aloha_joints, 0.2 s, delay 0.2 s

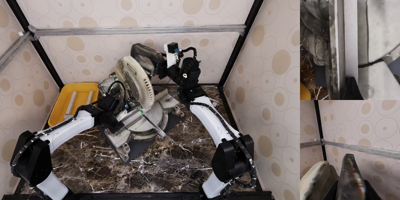R joints 17 93 86 15 -22 4, 475 -97 445, 77 62 12, 63 -78 -2, 37. L joints -31 96 73 -42 1 22, 339 98 124, 34 -23 -91, -77 -62 -13, 0. Camera -129 -65 882, 64 0 -77, -1 -100 -1
[-0.538, 1.677, 1.267, -0.734, 0.014, 0.376, 0.00, 0.302, 1.629, 1.502, 0.263, -0.382, 0.063, 0.38]

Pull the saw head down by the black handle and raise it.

[-0.539, 1.719, 1.242, -0.743, 0.005, 0.369, 0.00, 0.201, 1.406, 1.187, 0.291, -0.472, 0.065, 0.31]
